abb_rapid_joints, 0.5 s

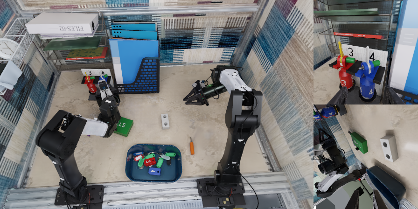R joints -5 117 95 -84 -60 3, 359 -192 159, -6 87 -49, -33 -48 -81, 22. L joints -28 105 42 62 -47 0, 451 205 170, 95 32 -3, 32 -95 0, 55. Camera -148 -19 889, 56 -3 -83, -6 -100 0
T_ROB_R: MoveAbsJ [-5.1,116.6,95.2,-83.6,-60.1,3.0], vmax, fine, tool0;
T_ROB_R: g_MoveTo 21.8;
T_ROB_L: MoveAbsJ [-28.1,105.0,42.0,62.4,-46.8,-0.2], vmax, fine, tool0;
T_ROB_L: g_MoveTo 55.4;

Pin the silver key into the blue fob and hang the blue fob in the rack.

T_ROB_R: g_MoveTo 22.4;
T_ROB_L: MoveAbsJ [-28.0,105.4,42.2,62.2,-46.8,0.1], vmax, fine, tool0;
T_ROB_L: g_MoveTo 55.6;
